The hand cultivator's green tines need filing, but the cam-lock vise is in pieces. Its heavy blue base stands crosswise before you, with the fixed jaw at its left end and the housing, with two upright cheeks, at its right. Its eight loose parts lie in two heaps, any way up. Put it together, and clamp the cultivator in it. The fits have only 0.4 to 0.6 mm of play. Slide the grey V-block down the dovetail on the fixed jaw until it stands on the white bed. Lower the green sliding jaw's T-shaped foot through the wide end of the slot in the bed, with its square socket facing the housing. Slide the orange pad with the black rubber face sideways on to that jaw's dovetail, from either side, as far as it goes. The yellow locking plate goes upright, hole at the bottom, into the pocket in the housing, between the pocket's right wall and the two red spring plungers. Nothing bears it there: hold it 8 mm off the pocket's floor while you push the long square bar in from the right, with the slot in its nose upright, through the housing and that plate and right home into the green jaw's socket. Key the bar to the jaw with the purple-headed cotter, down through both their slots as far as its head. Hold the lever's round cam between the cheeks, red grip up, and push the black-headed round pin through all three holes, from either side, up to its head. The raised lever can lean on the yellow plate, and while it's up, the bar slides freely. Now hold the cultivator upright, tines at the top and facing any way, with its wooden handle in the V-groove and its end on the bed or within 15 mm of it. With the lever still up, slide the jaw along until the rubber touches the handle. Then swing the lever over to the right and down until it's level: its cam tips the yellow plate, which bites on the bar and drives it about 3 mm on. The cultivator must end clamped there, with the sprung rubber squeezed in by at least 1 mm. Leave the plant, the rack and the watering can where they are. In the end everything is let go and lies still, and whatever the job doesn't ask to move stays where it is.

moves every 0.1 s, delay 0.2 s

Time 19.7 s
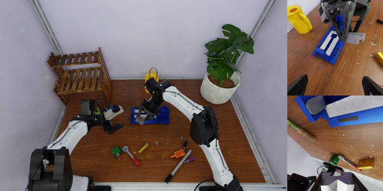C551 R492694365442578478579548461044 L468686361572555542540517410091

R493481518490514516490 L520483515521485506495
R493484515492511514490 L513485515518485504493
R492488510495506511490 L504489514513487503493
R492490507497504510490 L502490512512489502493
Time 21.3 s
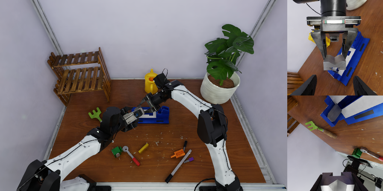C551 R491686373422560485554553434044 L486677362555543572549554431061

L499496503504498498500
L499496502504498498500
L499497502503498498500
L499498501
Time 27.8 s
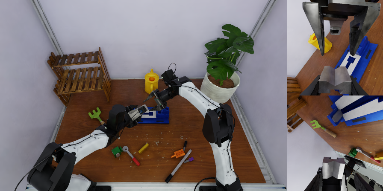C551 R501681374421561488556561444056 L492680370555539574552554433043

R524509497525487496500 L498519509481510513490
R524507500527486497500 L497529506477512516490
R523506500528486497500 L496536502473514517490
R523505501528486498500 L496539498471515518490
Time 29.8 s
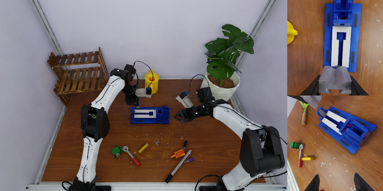C551 R542690364430567524563543565056 L489690388535593506500507400044

R516500500527484500500 L494518485490502502490
R513499500524485500500 L494518485490501502490
R509498501520487501500 L496517487491501502490
R506497501517488501500 L498515490492501501490
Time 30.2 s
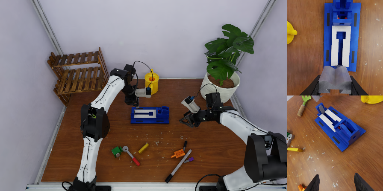C551 R549692363430564531557525578056 L488691388535594506500506400044

R504498500514490502500 L500509494495501500490
R503498499512491502500 L501502497
R503499499511492502500 L502497499
R501498500508494503500 L502496500
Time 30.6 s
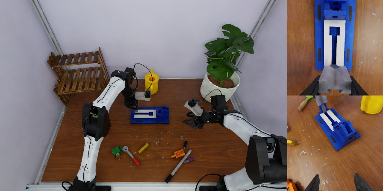C551 R553692363428560535549509586056 L487696385532595498499498400044

R501498500507494503500 L502496501
R501498499507494503500 L501496501
R500498499505495503500 L501496501
R498499499503496503500 L500496501
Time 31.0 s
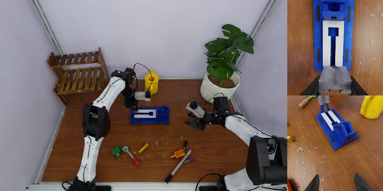C551 R554692363427558536546502589056 L487696385533594497499497400044

R497498499501497504500 L500497501
R496498499500498504500 L500497501
R497499499499499504500 L500497501
R497499500499499504500 L500497501
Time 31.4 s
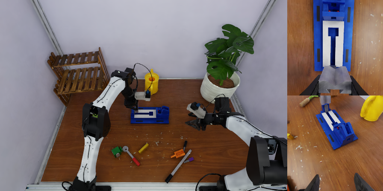C551 R555692362427557536544498590056 L487696385533594497499497400044

R497499500499499503500 L500497501
R498500500 L500497501
L500497501
R500502501 L500497501
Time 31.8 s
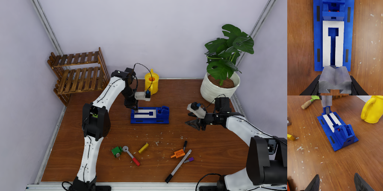C551 R554691362425555536543499591056 L487696385533594497499497400044

R500503501 L500497501
R500503501 L500497501
L500497501
L500497501
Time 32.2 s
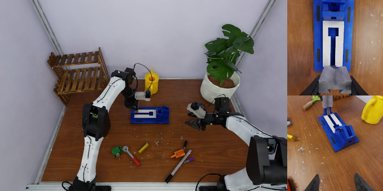C551 R554691362424555535542500591056 L487696385533594497499497400044

L500497501
L500497501
L500495501502500500490
L500492501503500501490
L500492501503499501490
L500494501
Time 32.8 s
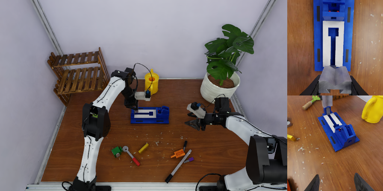C551 R554692362424555535542501591056 L487695385533594497499498400044

L500498501
hold
hold
hold
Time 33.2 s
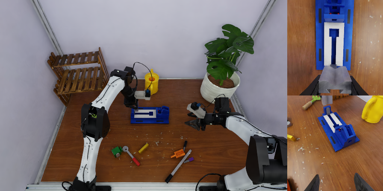C551 R554692362424555535542501591056 L487693385534594499499499400044

hold
hold
hold
L499502499
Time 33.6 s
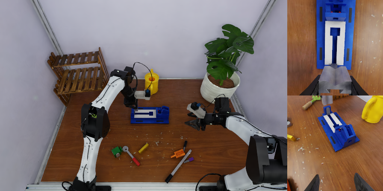C551 R554692362424555535542501591056 L487693385533595500500500400044

L499504499
L498506500
L497508501
L498507501
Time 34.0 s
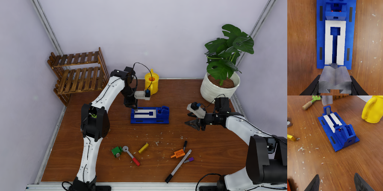C551 R554692362424555535542501591056 L487694385532595500500500400044

L498507501
L498505501
L498503501
L498501501
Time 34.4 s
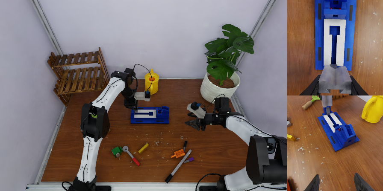C551 R554692362424555535543500590056 L487696385532595499500499400044

L498500502
L498500501
L498500501
hold
hold
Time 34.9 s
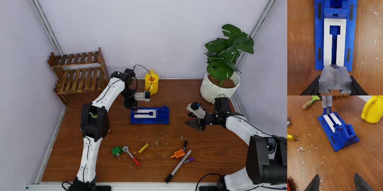C551 R554692362424555535543500590056 L486697385532595499500499400044

hold
hold
hold
hold
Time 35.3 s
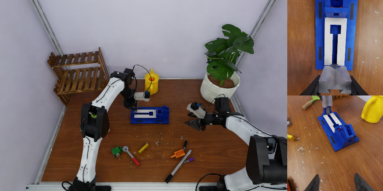C551 R554692362424555535543500590056 L486697386532595500500500400044

L500501500
L499503501
L498505501
L498506501
L498507502
L499505502
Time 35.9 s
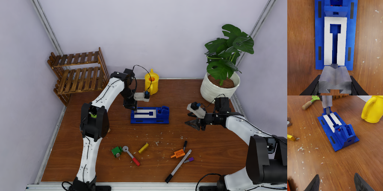C551 R554692362424555535543500590056 L485698385532595499500499400044

L500505502
L501505501
L501505501
L501505501
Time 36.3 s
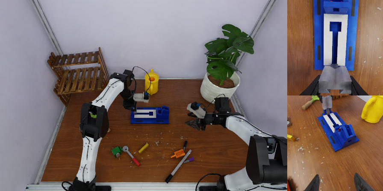C551 R554692362424555535543500590056 L485700386532595499500499400044

L501507501
L501508501
L501508501
L501508502
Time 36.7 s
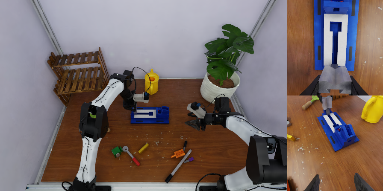C551 R554692362424555535543500590056 L485700386532595500500500400044

L501508501
L501508501
L501508501
L501508501
L501508501
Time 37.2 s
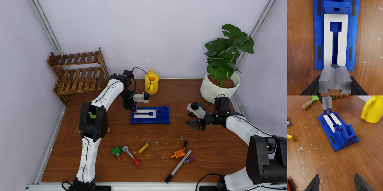C551 R554692362424555535543500590056 L485700386533595500500500400044

L501507501
L501507501
L501507501
L501507501
L499504499
hold
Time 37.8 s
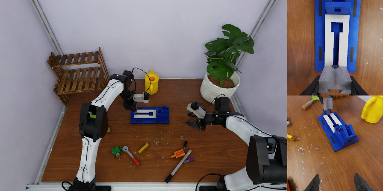C551 R554692362424555535543500590056 L485701386533594501500501400044

L499497500
L499496500
L499496500
L499496500
L500496500
L500496500
L500497501
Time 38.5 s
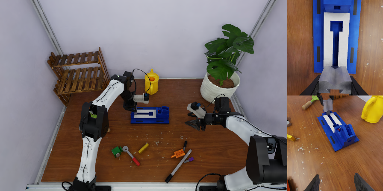C551 R554692362424555535543500590056 L485702386533594500500500400044

L499498501
L499498501
hold
hold
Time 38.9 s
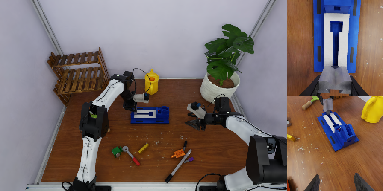C551 R554692362424555535543500590056 L485702386533594500500500400044

L500500500500500500508
L499501500
L499503500
L499506499
L499508498
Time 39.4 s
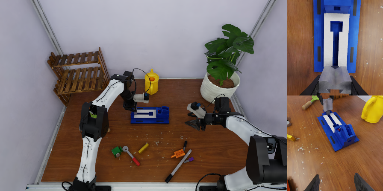C551 R554692362424555535543500590056 L485702386533594500500500400044

L498511498
L498513498
L498513498
L498512498
L498512498
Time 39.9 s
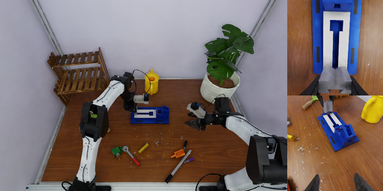C551 R554692362424555535543500590056 L485704386533594500499500400044

L498512497499500501500
L498512497
L498512497
L498513497
